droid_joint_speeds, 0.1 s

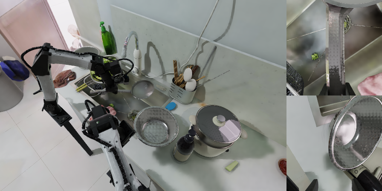R joints 67 52 54 -84 32 -13, 132 -227 174, 53 -11 -84, 82 -18 54, 45. L joints -35 105 80 -52 -1 3, 320 85 83, 20 -11 -97, -61 -79 -4, 22. Camera -53 -462 812, 48 41 -77, 64 -77 -1

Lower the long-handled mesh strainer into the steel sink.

[0.00, 0.00, 0.00, 0.00, 0.00, 0.00, 0.52, 0.05, 0.32, -0.12, 0.45, 0.11, 0.30, 1.00]
